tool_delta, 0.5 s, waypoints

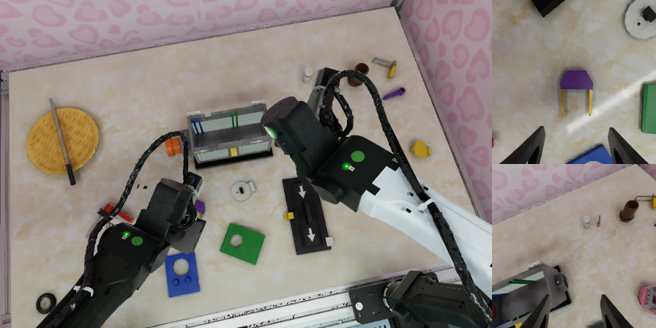R 111 560 256, 5 68 73, 97 14 -20, 48. L -132 705 71, 11 96 27, 92 0 -40, 60. Camera 767, 0 96 28, 100 0 0

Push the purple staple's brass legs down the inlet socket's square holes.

R500500500500500500499 L503499531500500500501
